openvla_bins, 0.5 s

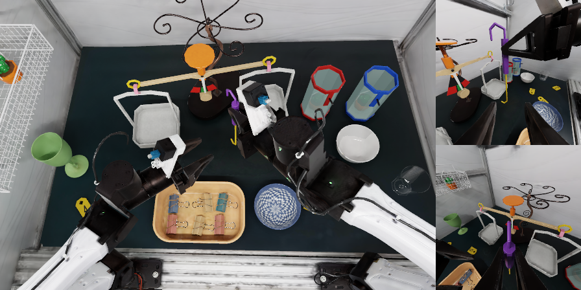R 40 -71 619, -55 -61 57, 81 -55 20, 14. L -36 13 661, 83 -50 25, 56 74 -36, 42. Camera 876, -7 -39 -92

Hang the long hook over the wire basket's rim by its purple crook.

120 133 128 130 125 122 0 133 123 129 129 129 121 120
